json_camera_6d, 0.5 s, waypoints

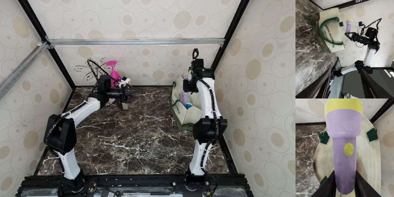R 253 -56 853, 2 21 98, 100 4 -3, 34. L -65 -23 788, 99 5 12, 13 -51 -85, 70. Camera 878, 1 -64 -77
{"right": {"position": [0.253, -0.056, 0.853], "rotation": [0.043, -0.976, 0.213, 0.999, 0.039, -0.026], "gripper": 0.034}, "left": {"position": [-0.065, -0.023, 0.788], "rotation": [-0.019, -0.857, 0.515, 0.134, -0.513, -0.848], "gripper": 0.070}}

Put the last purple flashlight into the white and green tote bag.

{"right": {"position": [0.243, -0.013, 0.944], "rotation": [0.067, -0.947, 0.315, 0.997, 0.077, 0.020], "gripper": 0.020}, "left": {"position": [-0.065, -0.023, 0.788], "rotation": [-0.020, -0.857, 0.515, 0.137, -0.512, -0.848], "gripper": 0.070}}
